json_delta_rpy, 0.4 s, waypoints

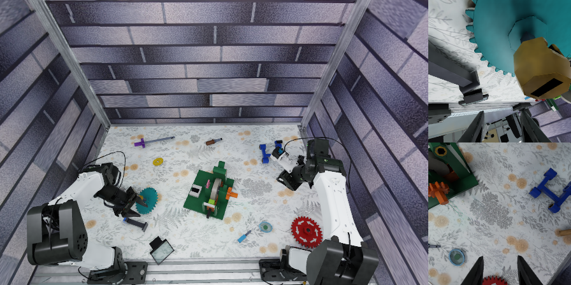R 280 -307 207, 41 28 -86, 66 -75 7, 40. L 201 248 96, -11 -56 -82, 72 -61 32, 43. Camera -115 -36 903, 63 -1 -78, -2 -100 0

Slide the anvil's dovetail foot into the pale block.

{"right": {"position": {"x": -0.3, "y": -0.2, "z": -0.1}, "rotation": {"roll": -0.1, "pitch": 0.0, "yaw": 0.0}}, "left": {"position": {"x": -24.2, "y": 38.7, "z": -38.5}, "rotation": {"roll": 12.4, "pitch": 13.0, "yaw": 21.8}}}
